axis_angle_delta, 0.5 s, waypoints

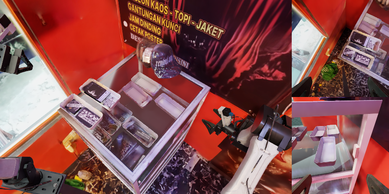R 451 -347 127, 62 76 -21, 77 -63 -1, 91. L 270 352 546, 48 -1 -88, -2 -100 0, 92. Camera -22 -103 928, 55 10 -83, 19 -98 0

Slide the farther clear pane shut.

done
